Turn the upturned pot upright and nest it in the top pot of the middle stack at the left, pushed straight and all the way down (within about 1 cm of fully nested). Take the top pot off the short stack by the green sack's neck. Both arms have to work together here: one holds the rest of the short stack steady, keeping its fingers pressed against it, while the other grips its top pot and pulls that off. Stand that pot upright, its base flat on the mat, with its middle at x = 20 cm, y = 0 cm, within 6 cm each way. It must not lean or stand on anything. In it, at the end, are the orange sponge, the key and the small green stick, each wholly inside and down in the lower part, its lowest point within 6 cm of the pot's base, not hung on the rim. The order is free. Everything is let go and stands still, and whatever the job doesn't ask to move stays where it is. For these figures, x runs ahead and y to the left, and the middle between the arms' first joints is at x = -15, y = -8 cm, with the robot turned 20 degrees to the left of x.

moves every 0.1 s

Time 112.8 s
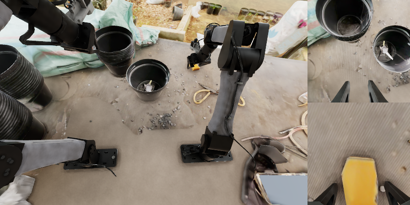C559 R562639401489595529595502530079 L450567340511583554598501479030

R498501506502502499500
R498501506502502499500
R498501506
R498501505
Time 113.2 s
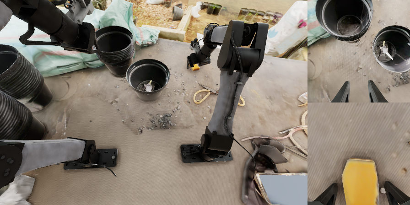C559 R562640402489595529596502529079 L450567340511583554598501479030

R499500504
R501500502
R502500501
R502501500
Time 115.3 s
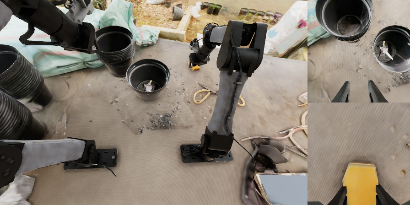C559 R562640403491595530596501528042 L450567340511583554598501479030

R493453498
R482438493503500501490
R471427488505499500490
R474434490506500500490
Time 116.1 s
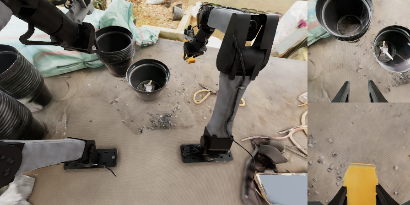C559 R545616394487595528594504533042 L450567340511583554598501479030

R456429466507501500490
R458436462505502500490
R465450463504503499490
R470460466503504499490
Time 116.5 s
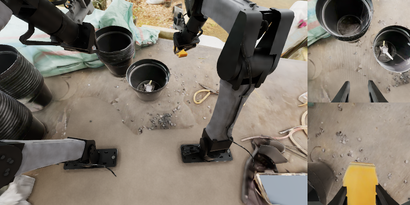C559 R529601385484594530593504536042 L450567340511583554598501479030

R474465468504504499490
R486471478504505499490
R485472478505504499490
R482471478506504499490
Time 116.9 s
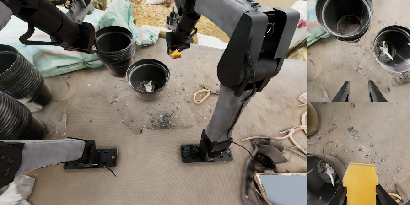C559 R521597377485595529593504536042 L450567340511583554598501479030

R475470473507503499490
R480471479507503499490
R481475479507503500490
R481479479507504500490
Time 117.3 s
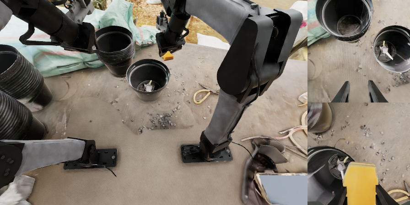C559 R511595370484595529592504538042 L450567340511583554598501479030

R475481476507504500490
R480479483508503500490
R481480485509504501490
R485483487509505501490
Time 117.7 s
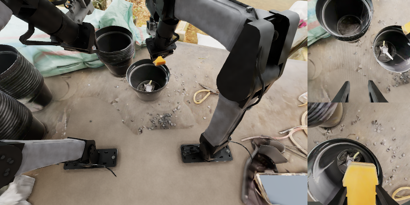C559 R502595363486595527592503540042 L450567340511583554598501479030

R484485488510505501490
R482483491511504502490
R485481496512504503490
R489479501512505503490
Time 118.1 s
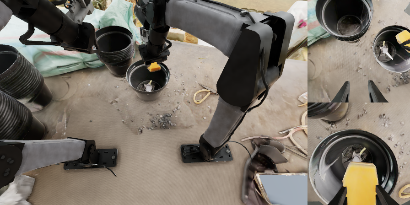C559 R497598357488595527592501540042 L450567340511583554598501479030

R492479503512504503490
R493479503512504504490
R494480503511504504490
R494480503511504504490
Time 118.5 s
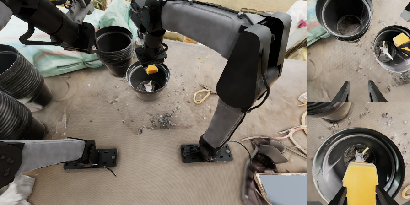C559 R494599355488595528592500539041 L450567340511583554598501479030

R493478504511503504490
R493479503511503504490
R496478505511503504490
R498478506510503504490
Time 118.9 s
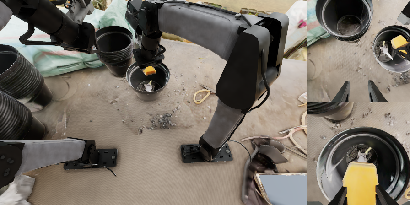C559 R492599354488595529592500539041 L450567340511583554598501479030

R500477508510503504490
R500477508510503504490
R500477508510503504490
R500477508510503504490
R500479507509502503490
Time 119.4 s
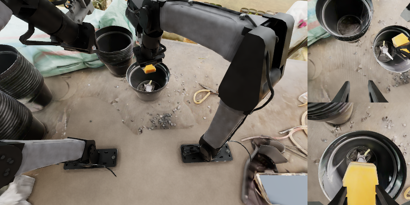C559 R492596355487593533593500538041 L450567340511583554598501479030

R500486505507502502490
R499494503504501501490
hold
R500502500
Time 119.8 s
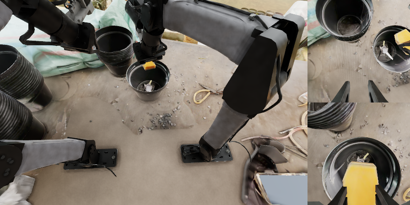C559 R492593356486591538593499537041 L450567340511583554598501479030

R500503499
R500502499
hold
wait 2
R500512499
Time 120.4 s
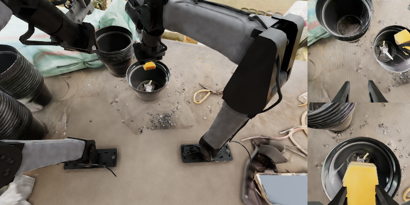C559 R492594356486591538593499536041 L450567340511583554598501479030

R500522500
R500534500
R498537502
R496536505502500502490
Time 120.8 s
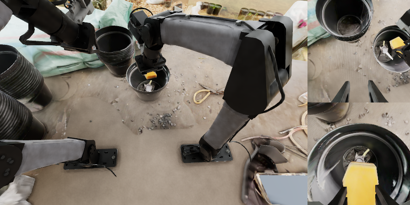C559 R494607354489593535593497537041 L450567340511583554598501479030

R495535507503500503490
R494534509504500504490
R494535508504500503490
R494525508503500503490
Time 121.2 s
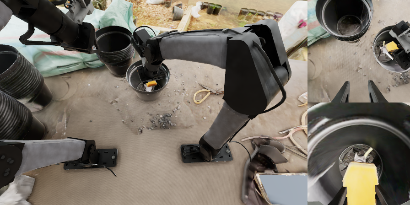C559 R494618353488593536593498536041 L450567340511583554598501479030

R494522509503500503490
R494522509
R497526506
R498525505
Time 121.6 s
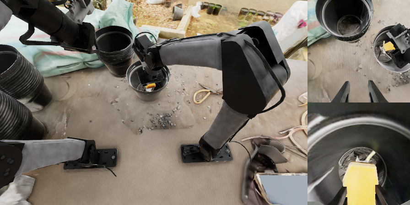C559 R493622355485591539593499536041 L450567340511583554598501479030

R498524504
R499522503
R499518503
R500518502
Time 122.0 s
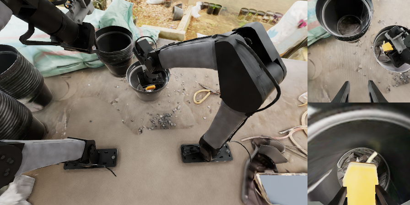C559 R492625355485590540593500536041 L450567340511583554598501479030

R500519502
R501521501497499498490
R501521501497499498490
R501518501497499498490
